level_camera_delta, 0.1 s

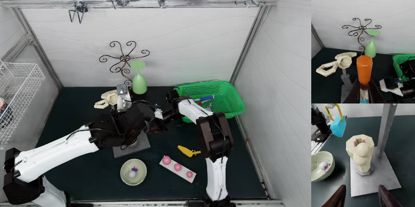R -35 743 483, -85 49 -20, -18 9 98, 54. L -107 514 440, -13 30 95, 99 -4 15, 15. Camera 878, 0 76 65, 100 0 0

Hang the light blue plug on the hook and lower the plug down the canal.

R499499500500500501499 L488503515500480506485
